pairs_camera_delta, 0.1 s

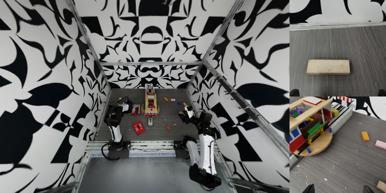R 330 152 728, -48 -30 82, 84 -42 34, 54. L -320 184 931, -83 24 50, 12 -81 57, 90. Camera 904, 1 -62 -78

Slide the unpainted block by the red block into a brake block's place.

R: position x=+0 y=+0 z=+0 rotation rx=+0.0 ry=-0.1 rz=+0.1 grip=+1 | L: position x=-10 y=+6 z=-11 rotation rx=-2.5 ry=-3.7 rz=+1.7 grip=+1
